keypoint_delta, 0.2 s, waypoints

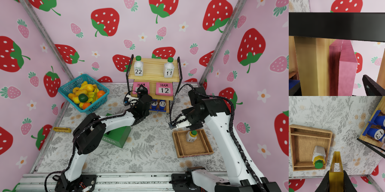R 210 576 293, -9 96 26, -31 -27 91, 17. L -20 604 536, -10 14 99, -2 -99 14, 83. Camera 791, 0 77 63, 100 0 0

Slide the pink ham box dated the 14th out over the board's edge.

R500500500495495516505505485 L500501500500495500501505500
